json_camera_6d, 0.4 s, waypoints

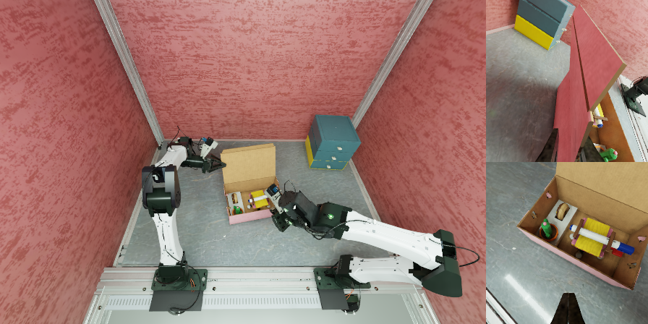R 110 182 724, -45 8 89, 75 -50 43, 0. L -90 11 880, 96 12 25, 19 37 -91, 22. Camera 869, 2 -64 -77
{"right": {"position": [0.110, 0.182, 0.724], "rotation": [-0.477, -0.862, -0.170, 0.752, -0.501, 0.428], "gripper": 0.000}, "left": {"position": [-0.090, 0.011, 0.880], "rotation": [0.201, -0.922, -0.330, 0.192, 0.368, -0.910], "gripper": 0.022}}

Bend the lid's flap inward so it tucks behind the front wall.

{"right": {"position": [0.110, 0.182, 0.723], "rotation": [-0.478, -0.862, -0.169, 0.752, -0.501, 0.428], "gripper": 0.000}, "left": {"position": [-0.076, -0.002, 0.867], "rotation": [0.176, -0.911, -0.373, 0.181, 0.402, -0.898], "gripper": 0.016}}
